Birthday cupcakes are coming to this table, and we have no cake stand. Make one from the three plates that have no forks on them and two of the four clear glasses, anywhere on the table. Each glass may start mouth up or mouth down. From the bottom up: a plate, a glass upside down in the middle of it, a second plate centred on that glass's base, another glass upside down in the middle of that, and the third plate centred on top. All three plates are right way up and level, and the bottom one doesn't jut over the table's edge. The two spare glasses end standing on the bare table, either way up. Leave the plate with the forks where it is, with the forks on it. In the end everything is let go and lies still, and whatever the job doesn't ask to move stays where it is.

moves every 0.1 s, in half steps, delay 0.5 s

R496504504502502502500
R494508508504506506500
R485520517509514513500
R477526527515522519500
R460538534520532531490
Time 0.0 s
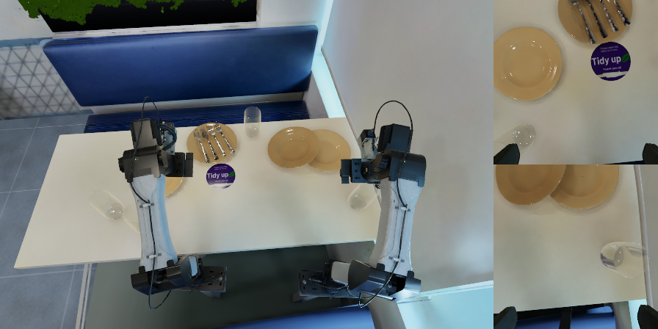C559 R580676348498591540600502500092 L444672354504588547600497497092

R450546539524540539490
R438560545527550551480
R433568551531558560485
R431576550531564566478
R435578547528566570484
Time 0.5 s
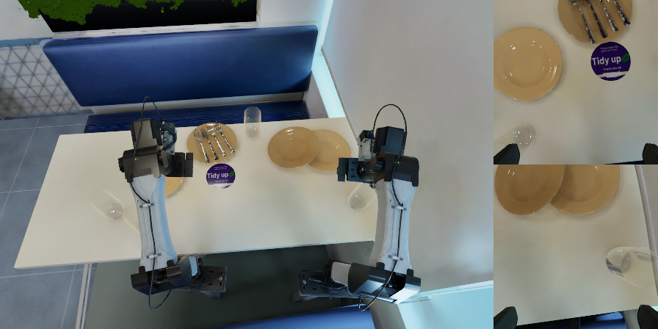C559 R579682353496588547599509491088 L444672354504588547600497497092

R444580545526568571484
R454582546524570571491
R464576540523566565500
R472580537517562561500
R482580529511552549500
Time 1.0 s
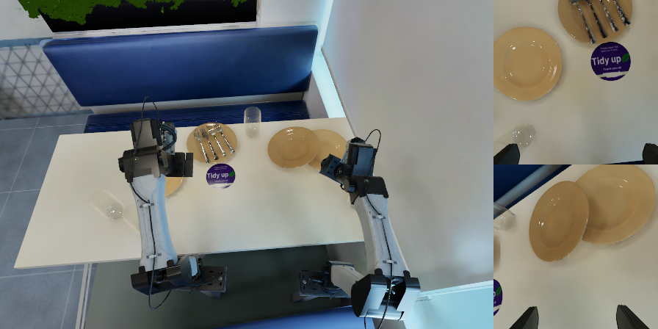C559 R564697368487570571583547470053 L444672354504588547600497497092

R491576528510546539500
R501574524505534524500
R505576520501522514500
R509558515498514506500
R506542508498508500500
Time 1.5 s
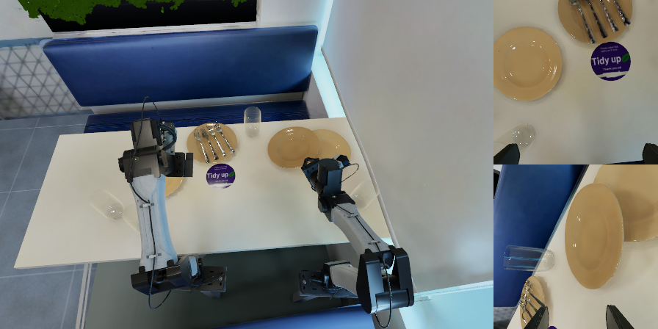C559 R553711378489548587544581461045 L444672354504588547600497497092

R504516504500506498500
R504508502
R504502500
hold
hold
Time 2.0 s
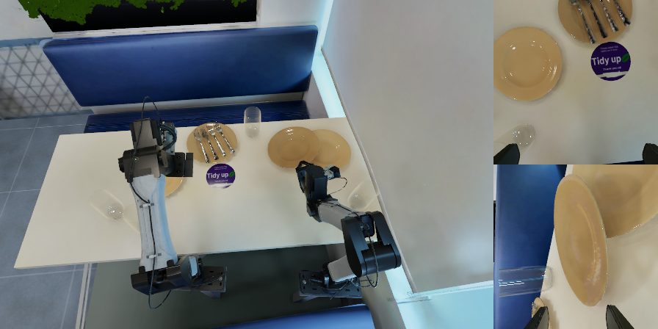C559 R552724383495546589529586458045 L444672354504588547600497497092

R502510502
R500520506
R495534512
R493546516500500500500
R493548524
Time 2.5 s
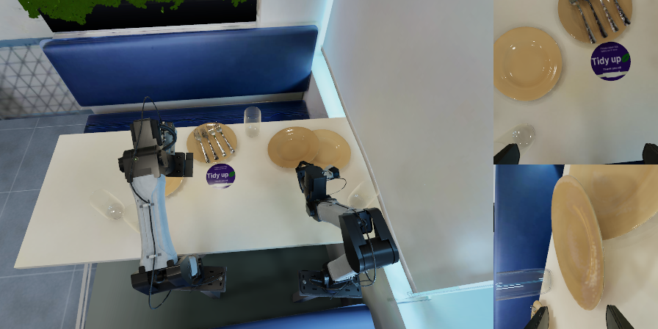C559 R553725383496546589529586457045 L444672354504588547600497497092

R492544532500500500500
R492526540
R491502550506500500500
R491486550510500501500
R494482548510500501500
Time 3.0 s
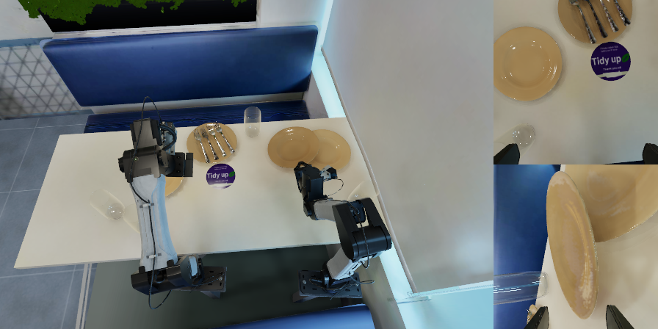C559 R552732386497545589529586457045 L444672354504588547600497497092

R496486544506500500500
R498486544
R498488540
R498492532
R499492524502498500479
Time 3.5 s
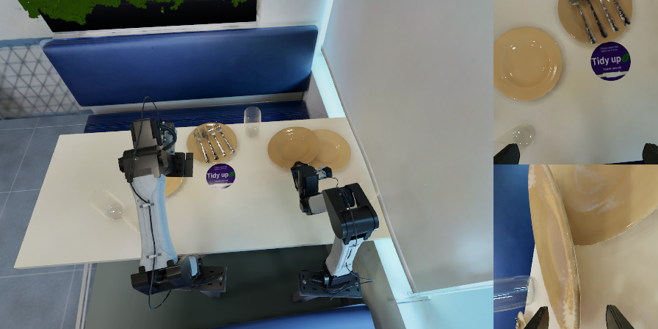C559 R551738392497546589529585457045 L444672354504588547600497497092

R499490518504498500479
R499482514504498500467
R499476514504498500476
R499464514504498500494
R504472502
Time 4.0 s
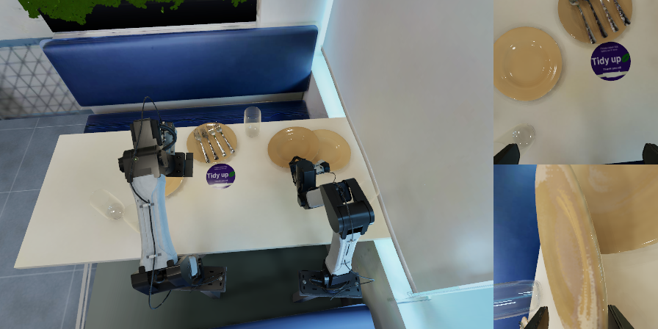C559 R549738397497545589529586458039 L444672354504588547600497497092

R504458502506498506500
R504448504515498515500
R504432506525498527499
R504412506534498538499
R503402510536500540499
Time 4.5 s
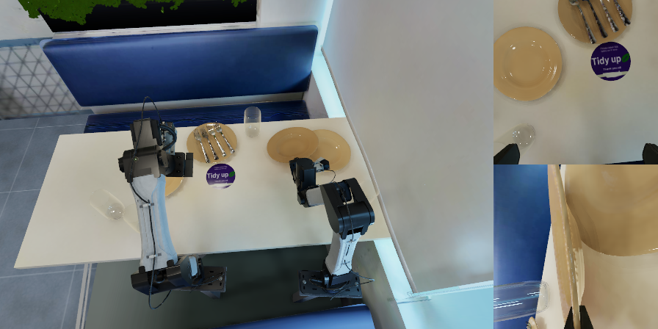C559 R549735399496543590527587459003 L444672354504588547600497497092

R501402510534500536499
R502418508527498527499
R504430508521498521499
R506438508517500515499
R504440508518500509499
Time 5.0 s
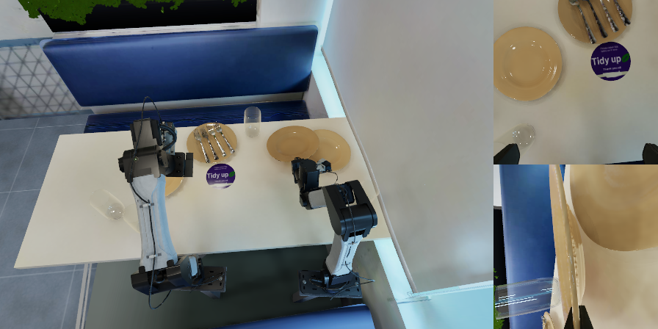C559 R549730398491534593514593467003 L444672354504588547600497497092

R506440508518500507499
R506442508518500505499
R506444506516500505499
R506444506516498503499
R506452506514498503499
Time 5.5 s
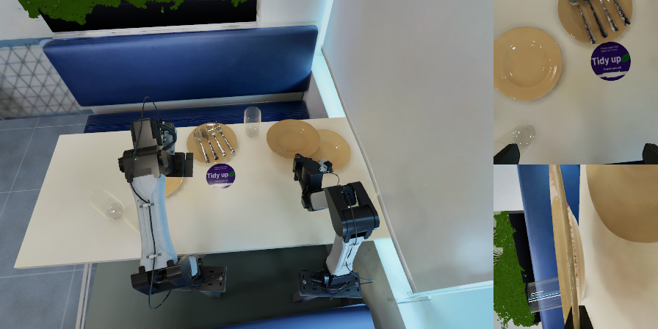C559 R549726398488529595504596472003 L444672354504588547600497497092

R504470504508500500499
R500490502
hold
hold
hold
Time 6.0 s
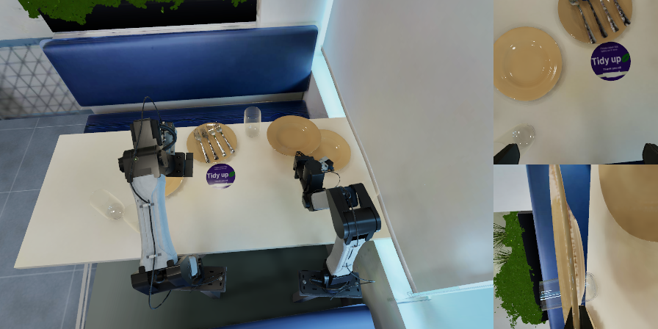C559 R549720399487522597501598478003 L444672354504588547600497497092

R498500496496496496499
R496502492492494494499
R491500476487486489499
R486502463481478485499
R471500442485464487499
R456502430488450493499
R440510427490442499499
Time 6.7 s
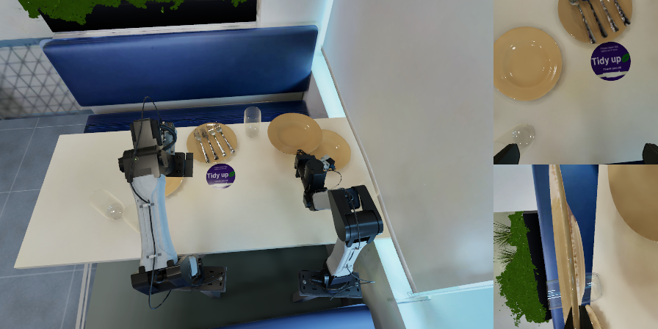C559 R549720398487524596503597476003 L444672354504588547600497497092

R428516430492436504499
R429518440494440504499
R435520447494446506499
R454536460494462504499
R469554470496474502499
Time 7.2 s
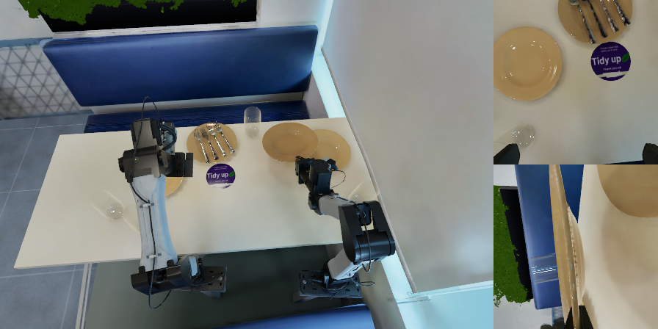C559 R545719388469536588514593467003 L444672354504588547600497497092

R485562481496486502499
R493572486490492499499
R497560486488494499499
R497542490490496499499
R498530492492496500499
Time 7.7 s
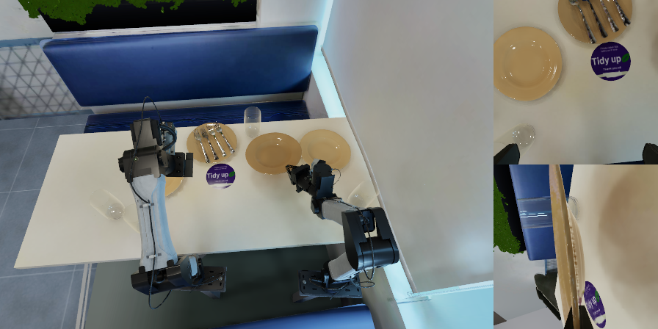C559 R535720380446535576520594471003 L444672354504588547600497497092

R498530492492496500499
R498530492492496500499
R498530492492498498499
R498526492494498498499
R500516494
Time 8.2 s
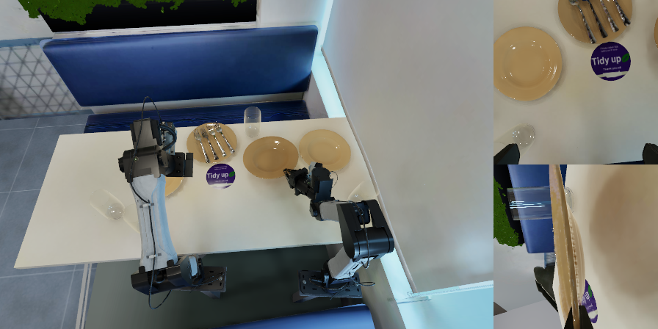C559 R534725379443535574520594472003 L444672354504588547600497497092

R498510496
hold
hold
hold
R498506500 L496504496500496500500
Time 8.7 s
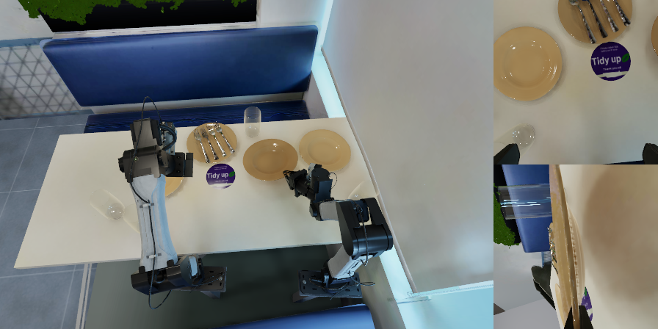C559 R534728378442537573521593469003 L444672354504588547600497497092

R498512498 L491508489502494500500
R496520496 L477518475504484502500
R496526494 L464520462508474502500
R496524496 L449528441510460505500
R496522498 L438536429512452505500
R496518500498500500514 L424552414514440507500
R498518500498500500508 L417560406514432507500
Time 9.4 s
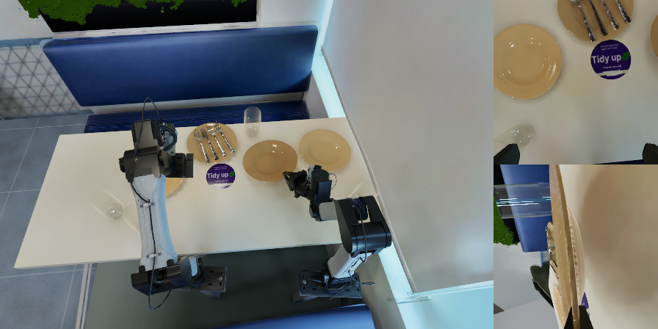C559 R534730378442537573521593470003 L443675353504589546600496499092

R498520498498500500512 L419564404514430507500
R498528496496500500506 L422564412512432507500
R496534494494500500513 L434556422510442507500
R496536492494500500510 L443550433508448506500
R498534492494502500514 L450544453508460506500
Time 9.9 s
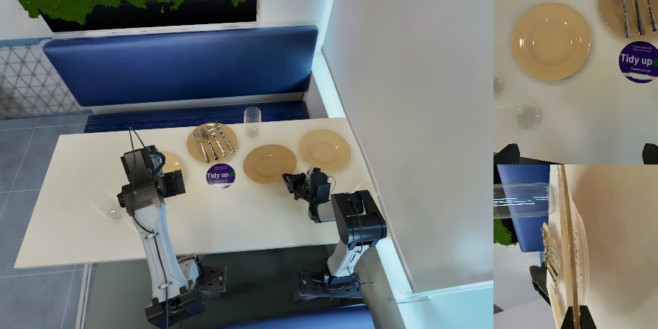C559 R534733378442536573521593470009 L433683340488585551596497527092

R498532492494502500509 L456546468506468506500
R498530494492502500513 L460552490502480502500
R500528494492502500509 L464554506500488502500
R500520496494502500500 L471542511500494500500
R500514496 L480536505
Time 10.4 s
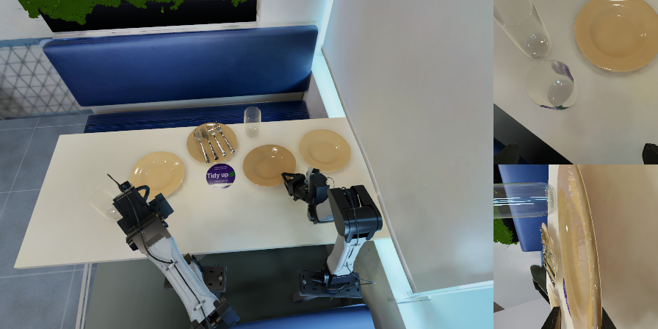C559 R534737378442535573521594472032 L418696323461579548575497566092

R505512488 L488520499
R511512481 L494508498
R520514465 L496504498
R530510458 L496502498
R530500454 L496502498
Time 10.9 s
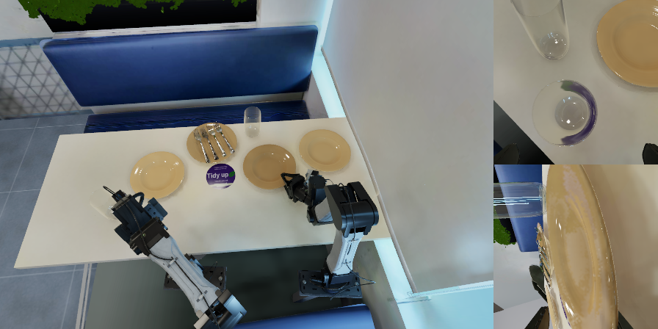C559 R534740378442535573521594471044 L411705324457578545569497572092

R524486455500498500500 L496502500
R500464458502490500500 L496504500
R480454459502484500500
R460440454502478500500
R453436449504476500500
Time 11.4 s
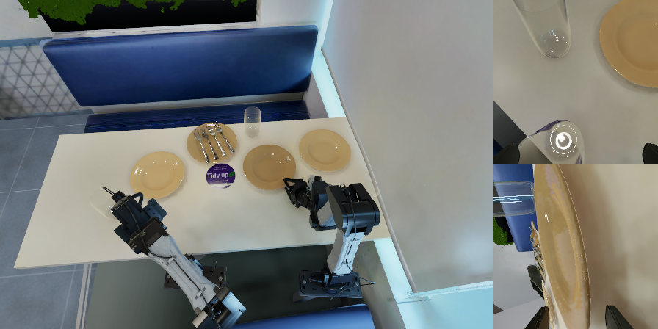C559 R538743371442538572521592468044 L411705324457578545569497572092

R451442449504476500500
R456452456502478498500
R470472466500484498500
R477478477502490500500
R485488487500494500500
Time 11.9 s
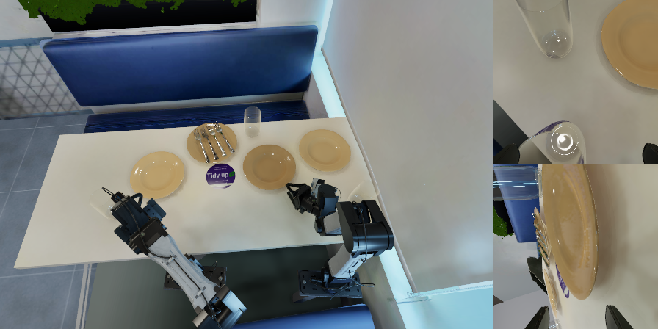C559 R535733363436537567523593470044 L410706324456578545568497573092

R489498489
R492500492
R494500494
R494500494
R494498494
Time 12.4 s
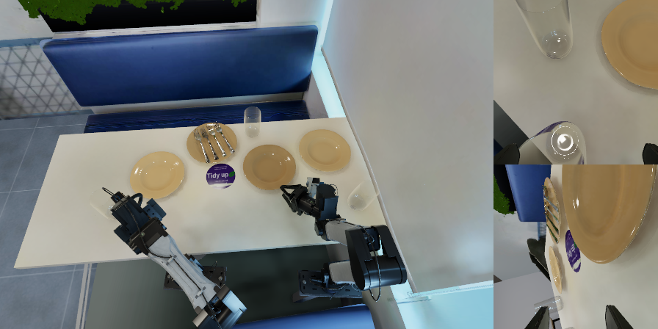C559 R530726357429536561525593475044 L410706324456578545569497573092

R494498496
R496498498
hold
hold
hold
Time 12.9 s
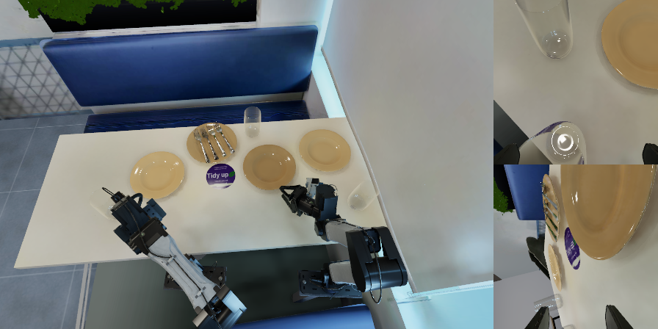C559 R530727357429537560526593474044 L410706324456578545569497573092

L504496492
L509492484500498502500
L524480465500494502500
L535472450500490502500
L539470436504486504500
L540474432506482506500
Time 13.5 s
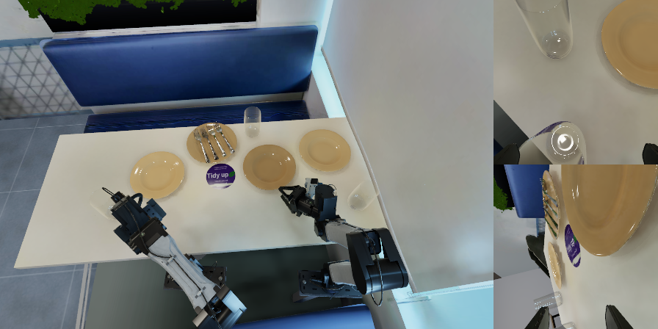C559 R529726356428537560526593474044 L410706324456578544569497573092

L535480440506484506500
L533486450506486506500
L511502475504490504500
L494516498504496504500
L488526507
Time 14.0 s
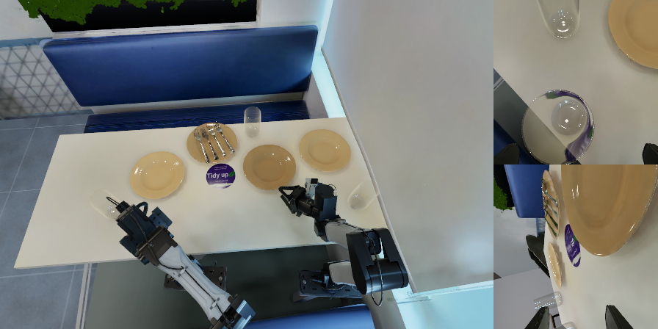C559 R529726356428537559526593474044 L418706313455580540564497577092

L490522507
L494510504
hold
hold
hold
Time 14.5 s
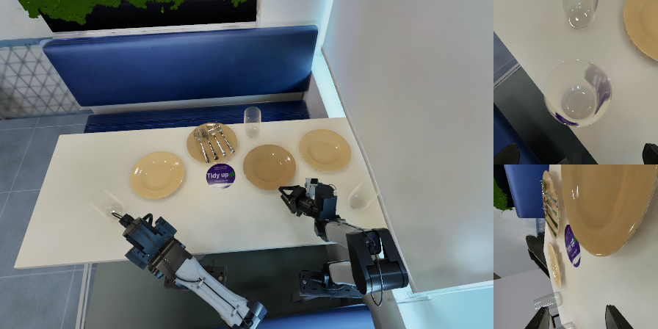C559 R529726356429537560526593474044 L420707308451578539559497581092

hold
L498506504
L492512508
L481530515
L473546521
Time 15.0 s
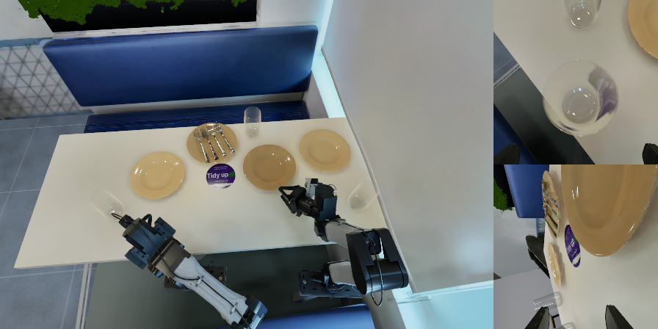C559 R529726356429537560526593474044 L418709308450578538559498581092

L469562524496500494500
L469566524496500494500
L473558523
L479550517
L487534513
L491526510
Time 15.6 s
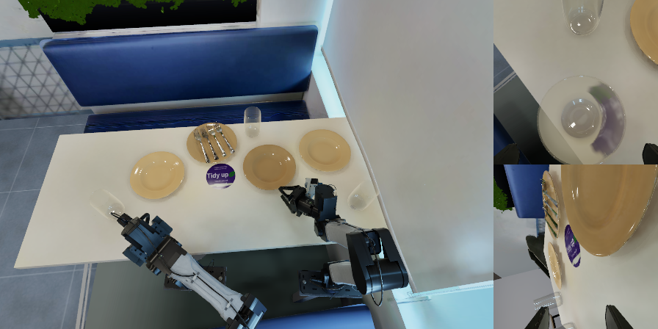C559 R529726356429537560526593474044 L414714311448576539559498581092

L498514506500500498460
L500506502500500498460
L502502502500500500460
L502502502500500500460
L502502502500500500460
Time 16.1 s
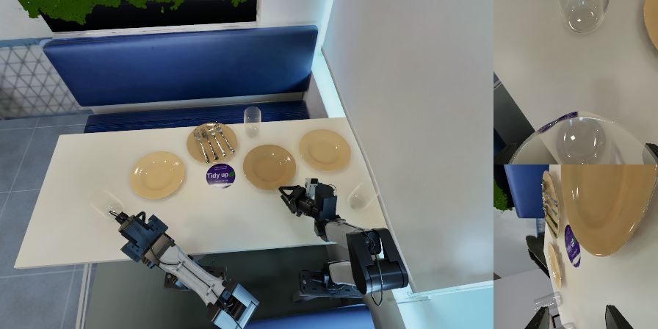C559 R529726356429537560526593474044 L407724316450578538559498581092

L502492500
L502480500
R496494504502498502500 L502450500
R492488506504496504500 L500418502
R477472513506488508505 L495398512506498500490
